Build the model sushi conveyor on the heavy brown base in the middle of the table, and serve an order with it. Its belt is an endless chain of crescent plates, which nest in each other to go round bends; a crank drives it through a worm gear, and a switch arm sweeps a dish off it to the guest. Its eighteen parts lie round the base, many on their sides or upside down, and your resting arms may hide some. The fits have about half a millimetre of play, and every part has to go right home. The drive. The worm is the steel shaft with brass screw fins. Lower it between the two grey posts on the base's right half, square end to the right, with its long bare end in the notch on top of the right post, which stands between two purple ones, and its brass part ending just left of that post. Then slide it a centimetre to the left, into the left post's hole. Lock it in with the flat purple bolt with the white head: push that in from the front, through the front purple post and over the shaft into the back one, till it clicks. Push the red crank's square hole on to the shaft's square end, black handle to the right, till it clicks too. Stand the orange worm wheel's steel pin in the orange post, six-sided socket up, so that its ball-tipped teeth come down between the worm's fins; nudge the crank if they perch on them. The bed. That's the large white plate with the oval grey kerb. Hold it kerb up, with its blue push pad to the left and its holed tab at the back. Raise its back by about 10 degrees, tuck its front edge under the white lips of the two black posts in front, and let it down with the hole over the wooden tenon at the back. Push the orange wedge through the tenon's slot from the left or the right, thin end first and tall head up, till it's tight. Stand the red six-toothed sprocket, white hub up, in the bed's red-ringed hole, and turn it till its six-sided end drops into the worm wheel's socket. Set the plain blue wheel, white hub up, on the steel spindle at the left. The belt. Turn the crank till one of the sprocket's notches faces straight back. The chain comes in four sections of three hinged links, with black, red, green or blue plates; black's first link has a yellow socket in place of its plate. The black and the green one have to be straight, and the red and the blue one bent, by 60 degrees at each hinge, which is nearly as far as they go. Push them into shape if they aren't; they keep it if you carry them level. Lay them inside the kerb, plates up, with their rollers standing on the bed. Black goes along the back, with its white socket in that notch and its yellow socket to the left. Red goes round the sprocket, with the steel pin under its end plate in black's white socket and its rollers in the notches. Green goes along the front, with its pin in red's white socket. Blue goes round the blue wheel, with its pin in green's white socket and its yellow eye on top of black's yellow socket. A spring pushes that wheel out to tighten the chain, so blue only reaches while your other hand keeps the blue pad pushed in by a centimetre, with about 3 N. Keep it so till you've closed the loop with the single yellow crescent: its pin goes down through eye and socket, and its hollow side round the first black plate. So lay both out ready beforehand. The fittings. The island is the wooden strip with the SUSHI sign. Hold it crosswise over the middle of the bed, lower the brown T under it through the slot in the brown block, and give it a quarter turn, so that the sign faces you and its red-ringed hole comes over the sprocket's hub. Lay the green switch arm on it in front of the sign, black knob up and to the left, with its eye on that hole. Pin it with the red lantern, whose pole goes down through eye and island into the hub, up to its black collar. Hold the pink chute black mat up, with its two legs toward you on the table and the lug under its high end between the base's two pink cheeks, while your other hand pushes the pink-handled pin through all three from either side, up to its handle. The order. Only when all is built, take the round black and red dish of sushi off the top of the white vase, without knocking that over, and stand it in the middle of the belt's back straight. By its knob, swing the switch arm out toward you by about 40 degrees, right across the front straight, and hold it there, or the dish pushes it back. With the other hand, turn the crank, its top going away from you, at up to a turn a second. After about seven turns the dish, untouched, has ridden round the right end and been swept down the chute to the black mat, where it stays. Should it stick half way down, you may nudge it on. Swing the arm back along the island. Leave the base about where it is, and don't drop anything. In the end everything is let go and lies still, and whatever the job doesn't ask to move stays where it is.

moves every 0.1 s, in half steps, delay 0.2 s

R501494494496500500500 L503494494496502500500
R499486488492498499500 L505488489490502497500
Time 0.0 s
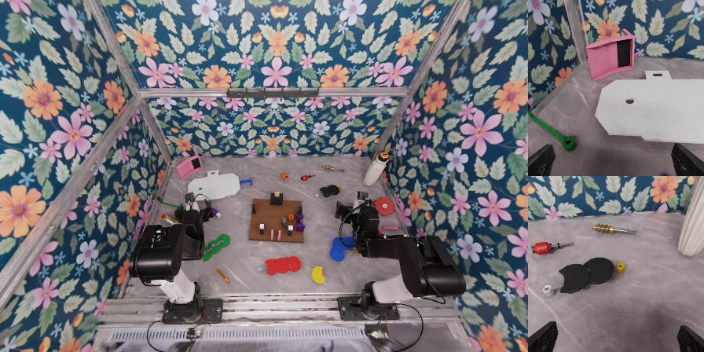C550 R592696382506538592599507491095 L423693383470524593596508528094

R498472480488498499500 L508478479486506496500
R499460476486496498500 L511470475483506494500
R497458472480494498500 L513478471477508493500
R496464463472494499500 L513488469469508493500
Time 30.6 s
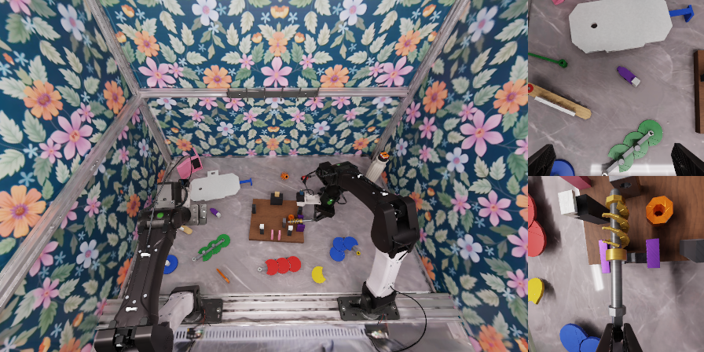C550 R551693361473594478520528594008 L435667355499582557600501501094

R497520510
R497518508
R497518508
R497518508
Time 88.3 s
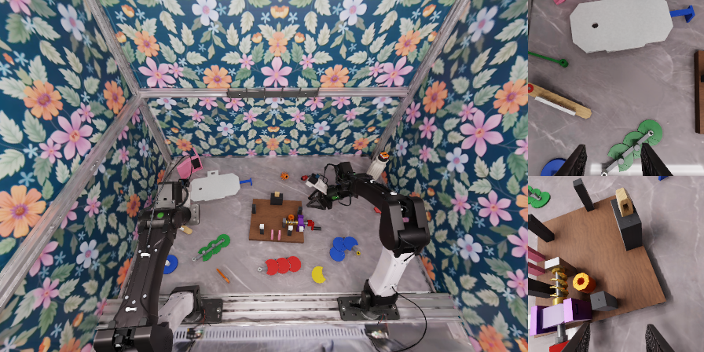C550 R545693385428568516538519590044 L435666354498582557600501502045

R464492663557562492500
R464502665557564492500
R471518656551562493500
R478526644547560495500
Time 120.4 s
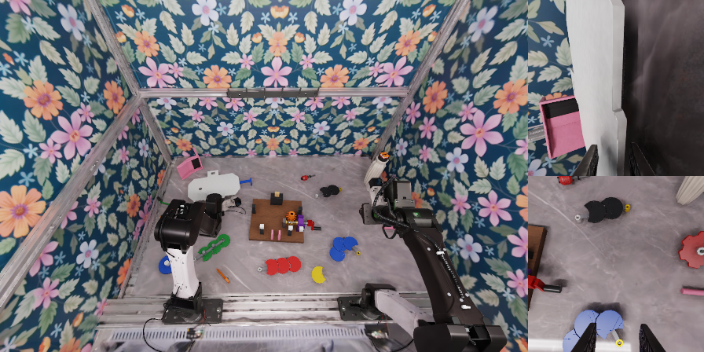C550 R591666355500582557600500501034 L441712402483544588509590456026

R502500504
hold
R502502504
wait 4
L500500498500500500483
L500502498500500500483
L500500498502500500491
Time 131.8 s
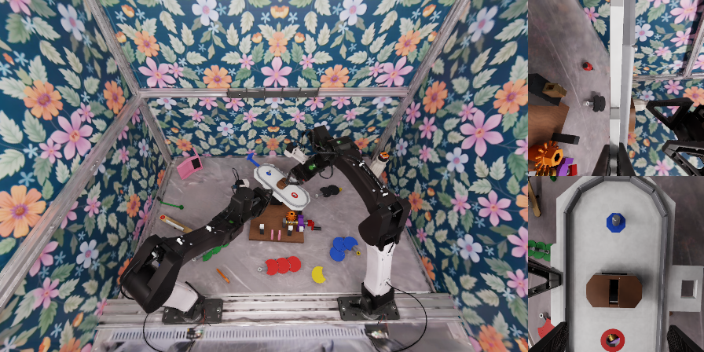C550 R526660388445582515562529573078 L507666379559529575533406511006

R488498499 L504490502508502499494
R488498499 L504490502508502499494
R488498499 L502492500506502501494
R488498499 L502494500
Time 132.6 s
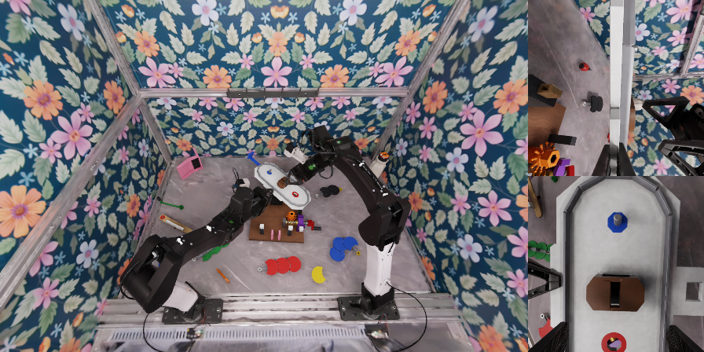C550 R526659388444582514562529573078 L508666379560528575533406509006

R492500501 L502494500
R492500499 L502494500
R492500501 L502494500
R492500499 L502496500
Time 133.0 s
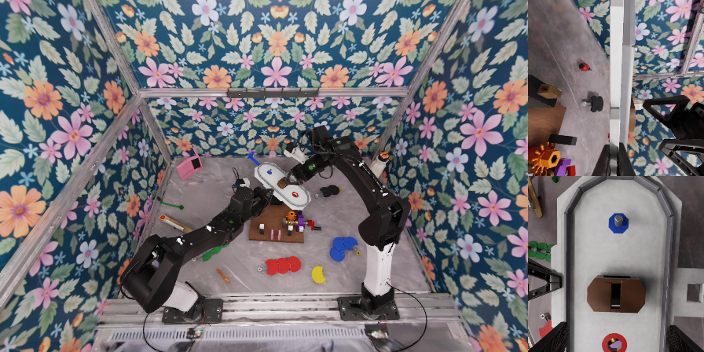C550 R526659388444581514561529573078 L508665379560528575534406508006

R492500501 L500498500
R492500499
R492500501
R492500501
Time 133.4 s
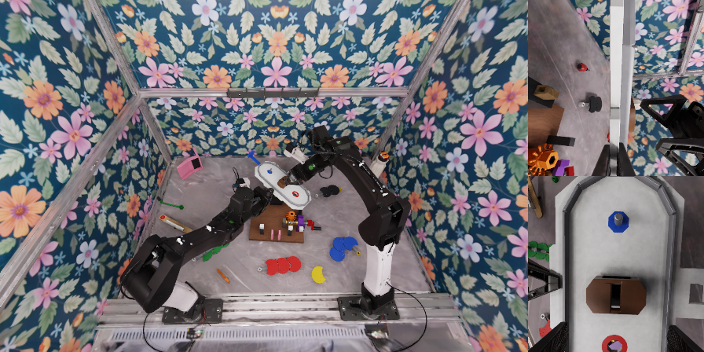C550 R526659388444581514561529573078 L508665379560527575533406507006

R492500501
R481512504502500500500
R473524509504500498500
R469534511
R475540511503502494500
R482538516503504494500
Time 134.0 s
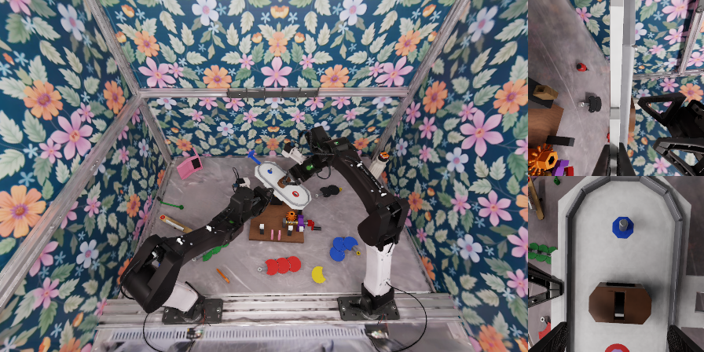C550 R522661388443581515560529574078 L508665379560527575533406507006

R486536517502504496500
R493528513
R499520510
R501512508
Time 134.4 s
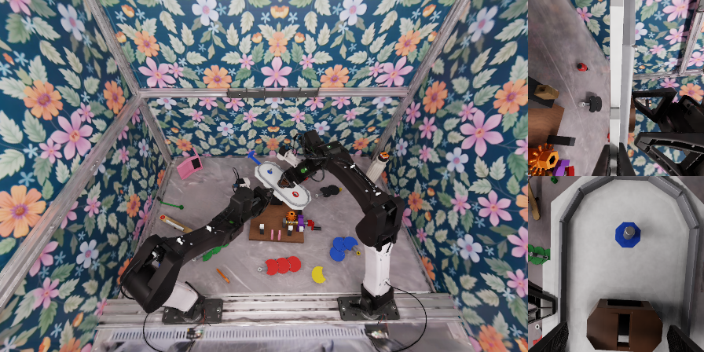C550 R519665389444581515561528574078 L508665379560527575533406507006

R502512504
R502512502
R504512502
R504514502
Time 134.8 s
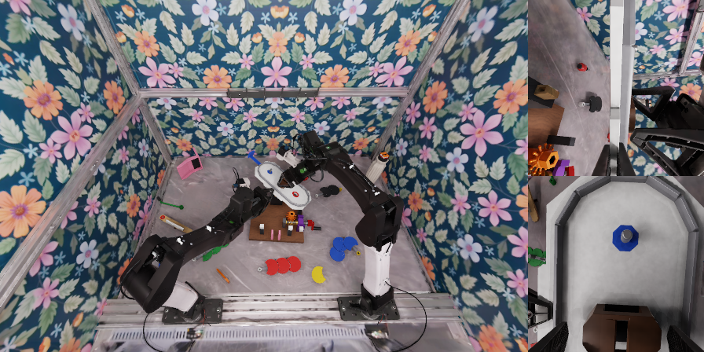C550 R519665390443581516561528574078 L508665379560527575533406507006

R504514502
R504514502
R504514500
R504514500
R502510500
R502506502
R502504502
R502504502
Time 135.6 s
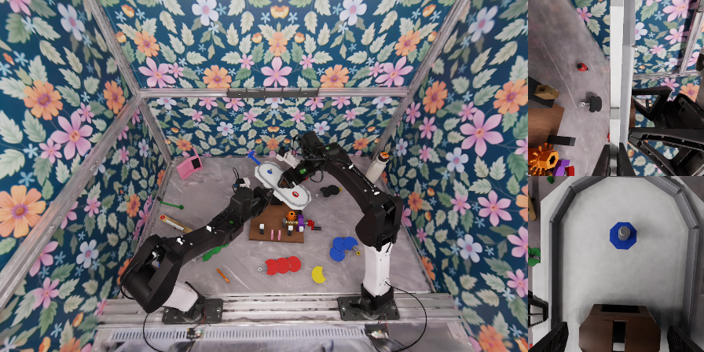C550 R519666390444581516561528574078 L508665379560527575533406507006

R502506502
R502504502
R502504502
R502506502
R502504502
R502506502
R502504502
R502504502
R502506502
R502504502
R502506502
R502504502
R502504502
R502504502
R502504502
R502504502
R500504502
R500504500
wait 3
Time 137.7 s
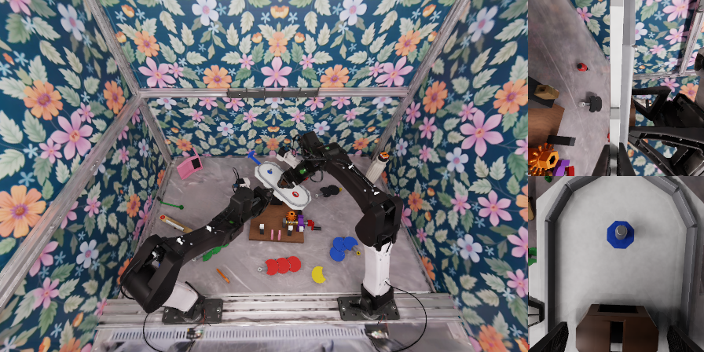C550 R519666390445582516562527574078 L508665379560527575533406507006

R498502500500500498466
R498502500500500500466
R500502500500500500481
R500500500500500500487
R500500500500500500487
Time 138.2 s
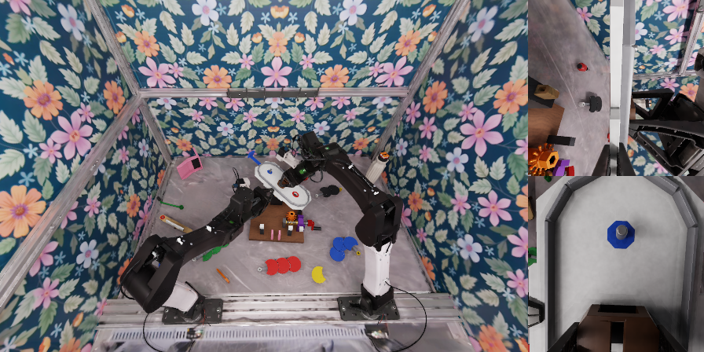C550 R519666390445582516562527574058 L508665379560527575533406507006

R500500500500500500487
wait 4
L500498500500500500540
L500500500500500500540
L500504500498500502535
R498488500 L498522496491500505509
R496488500 L496526496491500507500
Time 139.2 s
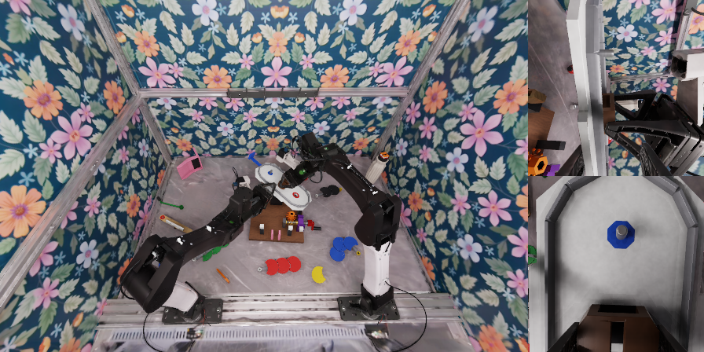C550 R520668390446583515563527573058 L508661379561521576530405503049

R496488500 L496530496489498509500
R496488500 L496530496489498509500
R496488500 L496530496489500509500
R496488500 L496530496489500507500
R496488500 L496530496489500507500
R496488500 L496530496489498509500
R498488500 L496530496489500509500
R498488500 L496530496489500509500
R498488500 L496530496489500509500
R498488500 L496530496489500509500
R498488500 L496530496489500509500
R498488500 L496530496489500509500
R498488500 L496530496489500507500
R498488500 L496528496489500507500
R498488500 L498524496491500507500
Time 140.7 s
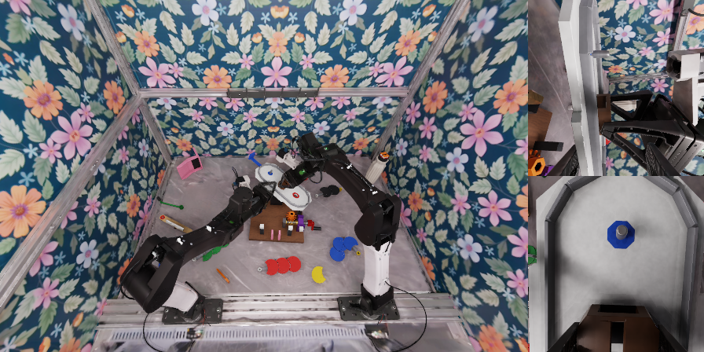C550 R520668390446583515563527573058 L508662379561522576530405503053

R498488500 L498522496491500505500
R496486502 L498520496493500505500
R496484502 L498520498493500505500
R498484502 L498520498493500505500
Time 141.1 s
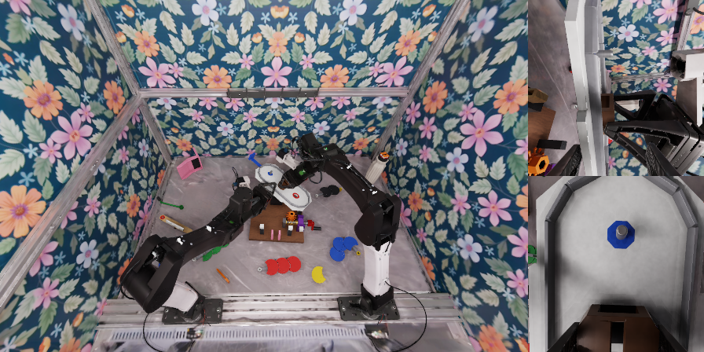C550 R520669390446583515563527573058 L508662379561523576531405504053

R498486502 L498520498493500505500
R496486502 L498518498493500505500
R498486502 L498520498493500505500
R498486502 L498516498494500503500
R498486500 L498514498496500504500
R498486500 L498514498496500504500
R498486500 L498514498496500504500
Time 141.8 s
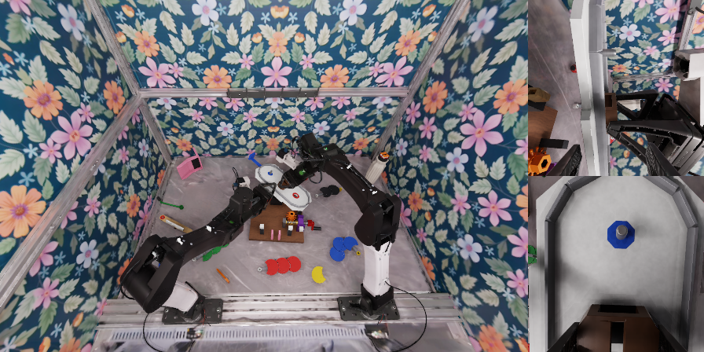C550 R520669390446583515563527573058 L508663379561524576531405505053

R498486500 L498514498496500504500
R498486500 L498514498496500504500
R498486500 L498514498
R498486500 L500510498
R498486500 L500508498
R498486500 L500506498
R498486500 L500506500
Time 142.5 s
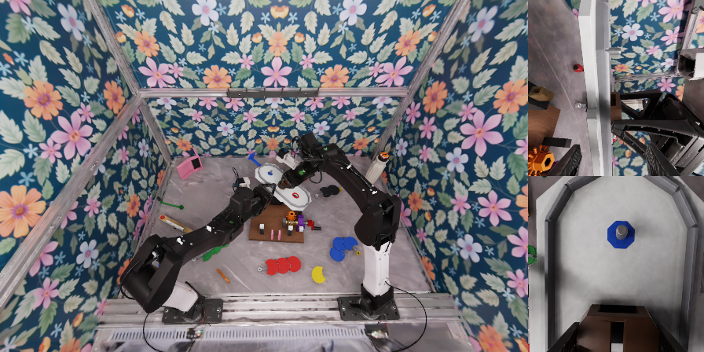C550 R520669390446583515563527573058 L508664379560525576532405506053

R498486500 L500506500
R498486500 L500504500
R500488502 L500504500
R500488502 L500504500
R500488502 L500504500
R500488502 L500504500
R500488502 L500504500
R500488502
R500490502
R500492502
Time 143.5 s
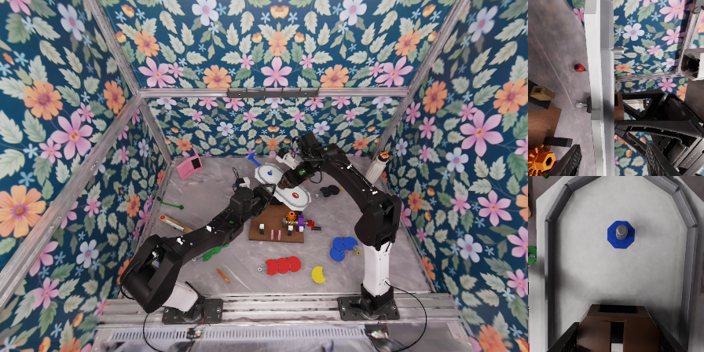C550 R519668389446582515562528573058 L508664379560526575532406506053

R500494502
R500496502
R500496502
R500496502 L489500487
R500496502 L481496476
R500496502 L468490462
R500496502 L461482453
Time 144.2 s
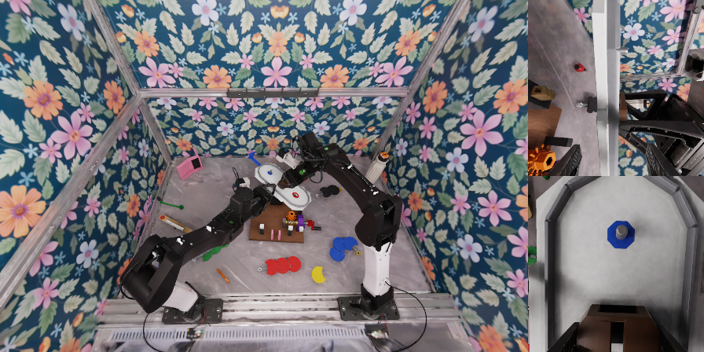C550 R519668389445582516562527573058 L507665378560526575533406507053

L466484458
L474494465
L486506478
L491512487
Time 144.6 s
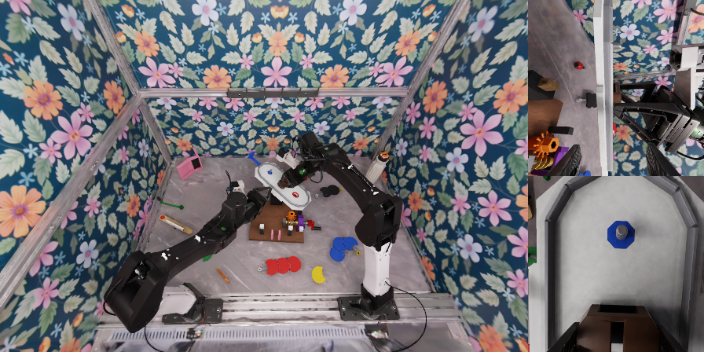C550 R519667390445582516562527573058 L503660372561524576531405505053

L495512491
L495508493
L497506494
L497504494
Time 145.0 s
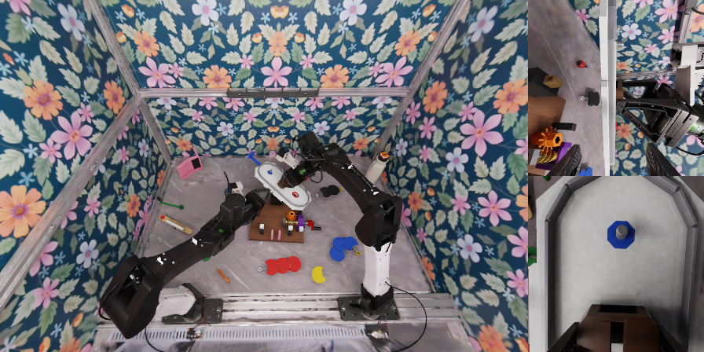C550 R519667390445582516562527573058 L502661371560526575532406506053

L497504494
L497504494
L497504494
L497504494
L496502496
L498498498
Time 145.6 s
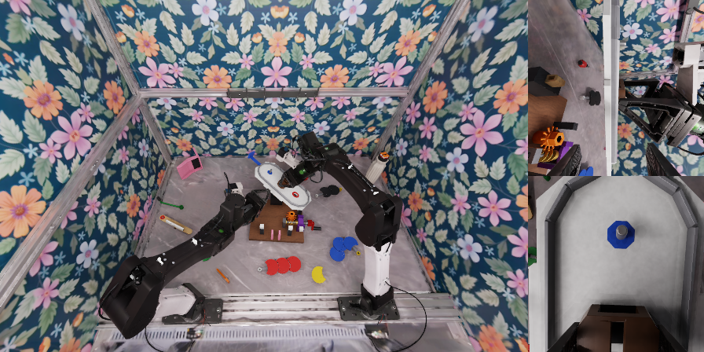C550 R519667390445582516562527573058 L502662370560526575533406507053

hold
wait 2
L478502498501498510500
L456504495502496518500
L422508492504492535500
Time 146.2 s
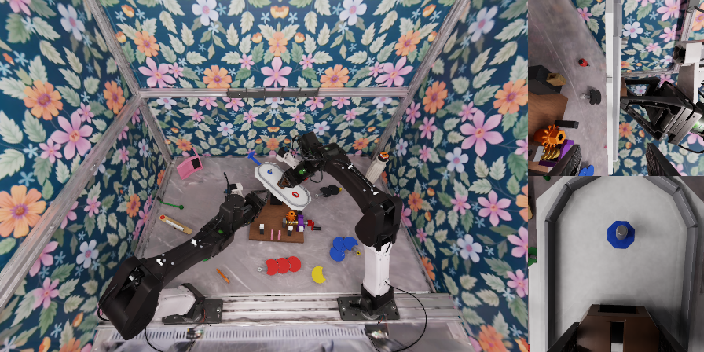C550 R519667390445582516562527573058 L502662370561527575533406506053

L398518491505490549500
R495506489507488491490 L373532482503490569500
R488514479516474484490 L356544474497492582500
R480524460530452469490 L347548465490496593500
